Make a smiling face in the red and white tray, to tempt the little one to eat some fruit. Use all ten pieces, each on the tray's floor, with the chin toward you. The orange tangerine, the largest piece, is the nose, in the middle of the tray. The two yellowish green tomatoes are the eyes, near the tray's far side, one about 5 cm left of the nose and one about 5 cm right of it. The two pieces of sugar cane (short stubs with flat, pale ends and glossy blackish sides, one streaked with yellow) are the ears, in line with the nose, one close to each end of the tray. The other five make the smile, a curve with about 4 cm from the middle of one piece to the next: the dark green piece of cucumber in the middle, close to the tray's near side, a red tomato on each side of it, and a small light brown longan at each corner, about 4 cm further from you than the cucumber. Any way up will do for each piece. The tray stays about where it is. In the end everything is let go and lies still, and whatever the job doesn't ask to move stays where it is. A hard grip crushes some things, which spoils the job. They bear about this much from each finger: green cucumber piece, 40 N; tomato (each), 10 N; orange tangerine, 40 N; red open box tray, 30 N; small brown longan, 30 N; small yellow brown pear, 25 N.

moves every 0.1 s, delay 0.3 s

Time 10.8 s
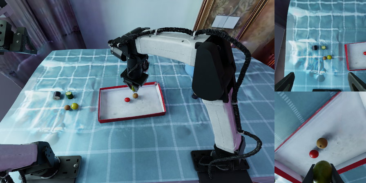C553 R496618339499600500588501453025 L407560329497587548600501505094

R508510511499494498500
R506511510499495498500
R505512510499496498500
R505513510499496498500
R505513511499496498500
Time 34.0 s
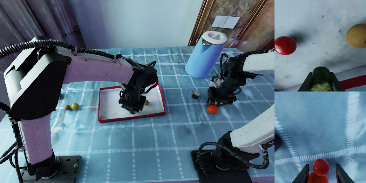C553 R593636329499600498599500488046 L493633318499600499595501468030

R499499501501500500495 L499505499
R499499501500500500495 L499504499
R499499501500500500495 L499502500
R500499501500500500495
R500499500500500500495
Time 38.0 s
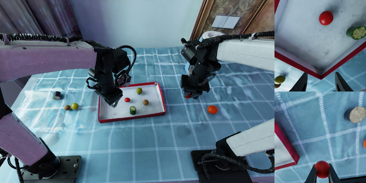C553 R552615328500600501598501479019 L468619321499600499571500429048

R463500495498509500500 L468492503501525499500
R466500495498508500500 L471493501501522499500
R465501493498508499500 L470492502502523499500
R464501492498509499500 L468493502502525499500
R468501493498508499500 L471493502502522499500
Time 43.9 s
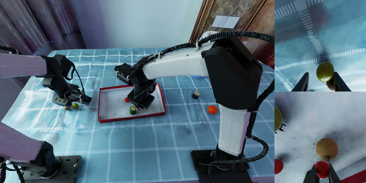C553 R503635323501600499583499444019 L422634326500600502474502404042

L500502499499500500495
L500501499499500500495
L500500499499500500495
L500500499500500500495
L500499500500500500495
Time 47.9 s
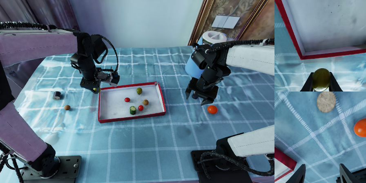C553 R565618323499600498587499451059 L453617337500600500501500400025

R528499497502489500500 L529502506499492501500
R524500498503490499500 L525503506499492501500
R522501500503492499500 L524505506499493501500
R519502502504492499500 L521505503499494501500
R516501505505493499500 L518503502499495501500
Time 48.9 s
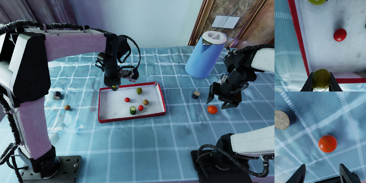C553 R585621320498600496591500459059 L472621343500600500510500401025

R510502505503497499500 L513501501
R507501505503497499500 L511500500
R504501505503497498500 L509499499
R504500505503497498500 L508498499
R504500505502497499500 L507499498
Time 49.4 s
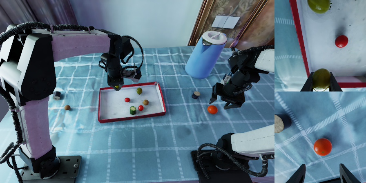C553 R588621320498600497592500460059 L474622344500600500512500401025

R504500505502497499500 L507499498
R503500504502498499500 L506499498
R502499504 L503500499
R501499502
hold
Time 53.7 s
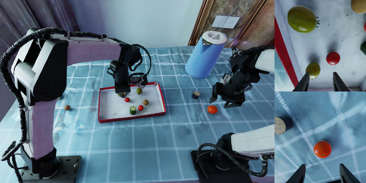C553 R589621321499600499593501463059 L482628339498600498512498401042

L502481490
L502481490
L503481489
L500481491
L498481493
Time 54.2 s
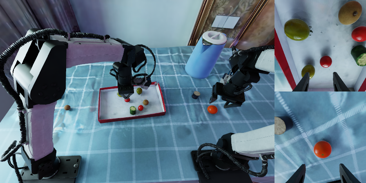C553 R589621321499600499593501463059 L486627336499600499513499401042

L497481495
L496480496
L497480497
L497483497
L497490497
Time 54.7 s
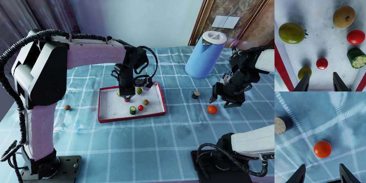C553 R589621321499600499593501463059 L486626335499600499514499401042

L498497498
hold
hold
hold
hold
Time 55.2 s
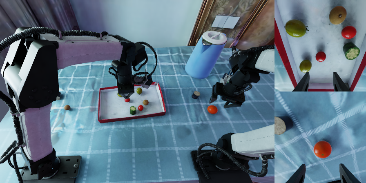C553 R589621321499600499593501463059 L485622334500600500514500401042

hold
L502506502
L504511503
L504517503
L504522503
L504527503
L504529504
L505531504
L505532505
L504534503
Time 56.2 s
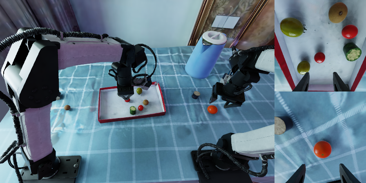C553 R589621321499600499593501463059 L485625334500600499514499401042

L502534502
L502528501
L503522503
L505518505501500500495
L504517504500500500495
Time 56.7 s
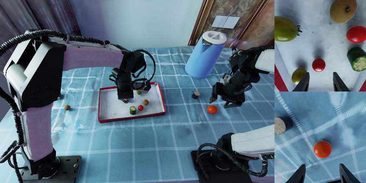C553 R589621321499600499593501463059 L484631333500600499514499401042

L503517503500500501495
L503517502500500501495
L502514502500501501495
L501508501500501500495
L501503501500501500495
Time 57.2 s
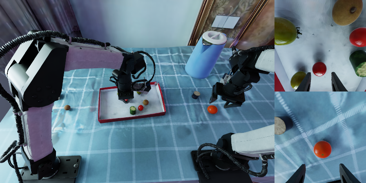C553 R589621321499600499593501463059 L485634334500600500514500401034

L501501500500501500495
L500501499500501500495
L500500499500501500495
L499500499500501500495
L499499499500500500495
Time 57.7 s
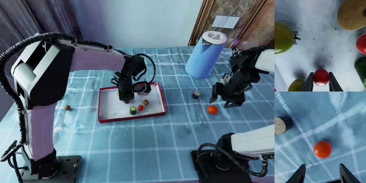C553 R589621321499600499593501463059 L485636334500600500514500401025

L499499499500500501495
L499499499500500501495
L500499499500500500495
L500499499499500500495
L500491499499500500509
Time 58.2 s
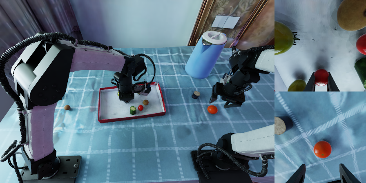C553 R589621321499600499593501463059 L486636334500600500514500401019

L499482500
L499468499
L499453499
L499451494501498499500
L497452487501496499500
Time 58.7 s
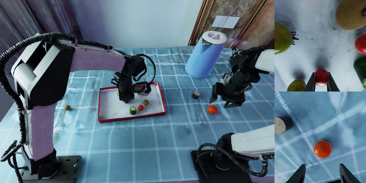C553 R589621321499600499593501463059 L485634334499600499514499401019

L495463478501495499500
L495473475501494499500
L493484475501494500500
L493489478501494500500
L495489484501495499500
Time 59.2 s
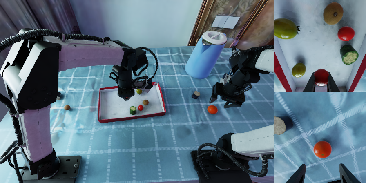C553 R589621321499600499593501463059 L485624328499600499515499401019

L498487489502495497500
L500486493503495496500
L500486494504496496500
L502487494504496496500
L503487495504497496500
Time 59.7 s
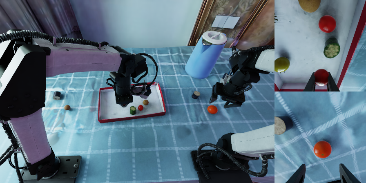C553 R589621321499600499593501463059 L483625321496600496519497402019

L504487498504497496500
L503487501504497496500
L503487503504497495500
L503487504504498495500
L503487504504498495500
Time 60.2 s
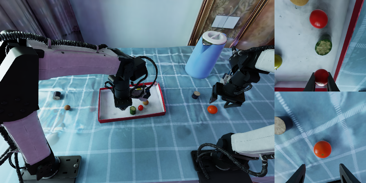C553 R589621321499600499593501463059 L482625318496600496520497402019

L504486504504498496500
L503488504504498496500
L502493503502498498500
L501498502
hold
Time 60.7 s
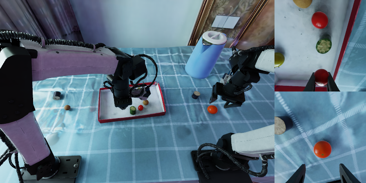C553 R589621321499600499593501463059 L483622319499600499521499402019

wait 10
R501506502 L502506502
R502512503 L504511504
R502517503 L504517503
R502522503 L502522502
R502526503 L500525500
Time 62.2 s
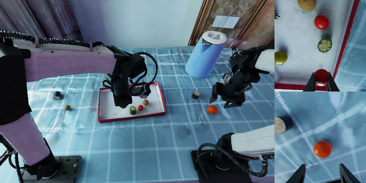C553 R589621321499600499593501463059 L483622319500600500522500402019

R502528504 L497527498
R502528506 L497528497
R503527506 L497528497
R502527504 L495527495
R501527501 L493527494
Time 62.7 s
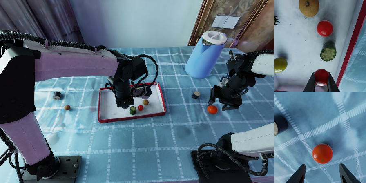C553 R588627321499600498593500463059 L485627321501600501522501402019

R501521501501500499495 L494522495
R501515503501500499495 L496516496
R502511505502500500495 L497512497
R501511503501500500495 L496511496
R501511502500500500495 L494511495498501502500
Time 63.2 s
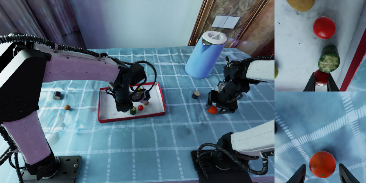C553 R588633320499600498593500463055 L484633320502600501522501402019

R500510501500500500495 L494511495498501503500
R500508501500500500495 L495510495498501503500
R500505501500500500495 L498506497
R500502501500500500495 L498503499
R500501500500500500495
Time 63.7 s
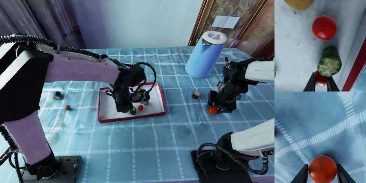C553 R589635321499600499593500463047 L483635319500600500522500402019

R500500500500500500495
R500500500500500500495
R500500500500500500495
R500500500500500500495
R500500500500500500495
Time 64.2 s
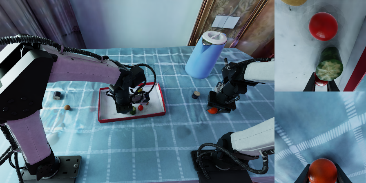C553 R589635321499600499593500463039 L483636319500600500522500402019

R500500500500500500495
R500500500500500500495
R500492500500500500508 L500498499500500500524
R500484500 L500497499500500500524
R499469500 L500490500500500500514
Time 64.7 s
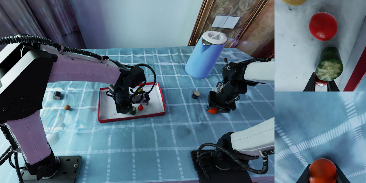C553 R589635321499600499593500463037 L483636319500600500522500402019

R498454500 L499483500
R499458501 L500483500
R485458498500496500500 L499469500
R469460494497492501500 L501455502
R457464495497489501500 L491450505501500498508
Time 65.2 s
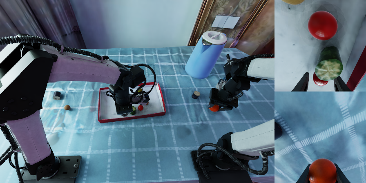C553 R589628323500600502593501463037 L483636319499600499522499402043

R455469498499490500500 L481449506502500498508
R455477496498491500500 L470453505
R471483495498495500500 L476464504
R472485498499496500500 L471471505500501499508
R468488499499495500500 L465476506500501499508
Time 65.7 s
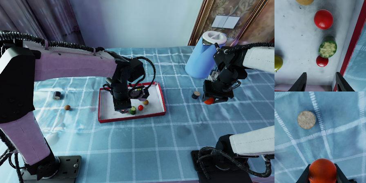C553 R574619324500600500598500478037 L479625320499600499522499402051

R458489501499492500500 L456477509
R469491501498494500500 L464480504
R471493501498495500500 L464485501
R468493501498495500500 L462488501500503500500
R458492502499492500500 L454489503
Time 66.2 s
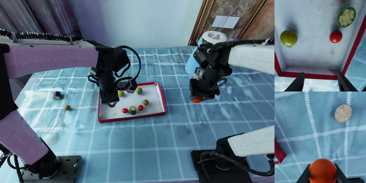C553 R559617325500600500600500491037 L466619325500600500524500403059

R468492501499494500500 L464487503
R469492502499494500500 L466487503501503499500
R467492503499494500500 L464488502501504500500
R458492504499491500500 L455489504
R468493501499493500500 L465489502
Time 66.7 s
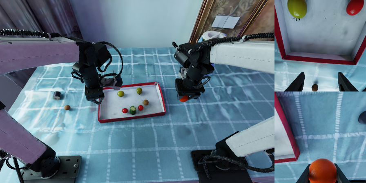C553 R548618326500600499600500500037 L453619328500600499524499403059

R469493501499494500500 L467489502501503500500
R467493501499493500500 L465489502501504499500
R458492503499490500500 L456489504
R468493500499493499500 L465489501
R470493499498493499500 L468489501501503500500
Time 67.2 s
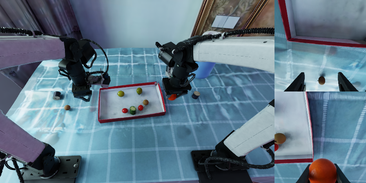C553 R532617329500600500599500514037 L437619332499600499524499403059

R469494499498492499500 L467489502501504500500
R461494501498490499500 L459489505501503500500
R470495498498492499500 L467489504
R471496498498492498500 L469491506501503500500
R469497498497491498500 L467493509501503500500
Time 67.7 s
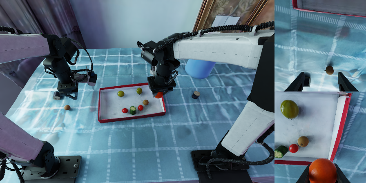C553 R518617331499600501597501524037 L423619333500600499524499403059

R461498500498490498500 L460495510
R468499497498490498500 L464496509
R475500495497491498500 L471497509501503500500
R481501496497492497500 L476498510501504500500
R482502497498492497500 L477499510502503500500
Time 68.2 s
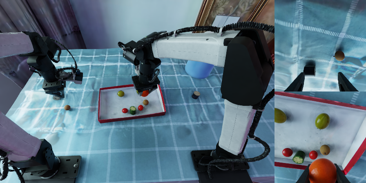C553 R503619333498600501594501534037 L409620335500600498525499403059

R484502495498492498500 L479499510
R487501494497493497500 L482498510503501500500
R490499495498494498500 L485496511503501501500
R491499496498495498500 L486496511503501501500
R493499495498495498500 L487495510503500501500
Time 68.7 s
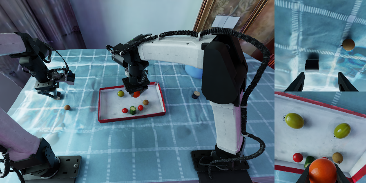C553 R495621334499600501591501541037 L401622336500600497522497402059

R491499496498495498500 L486496510503500501500
R491499495498495498500 L486496510503500501500
R494499494498495498500 L488495509503500501500
R497498493498496498500 L490494508503500501500
R499497494498496498500 L493493508503499501500
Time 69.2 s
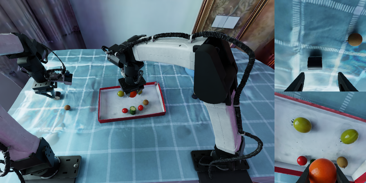C553 R491622334499600501590501543037 L398624337500600497521497402059

R500497494498497498500 L494493508
R500497495498497498500 L494493507
R500496495498497498500 L494493507
R500497495498498498500 L495494505
R501499495498498498500 L497497502
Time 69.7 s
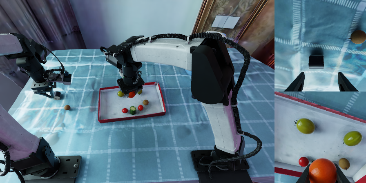C553 R491622334499600500590501544037 L397623338500600498521498402059

R501500497
R501501498
hold
hold
hold
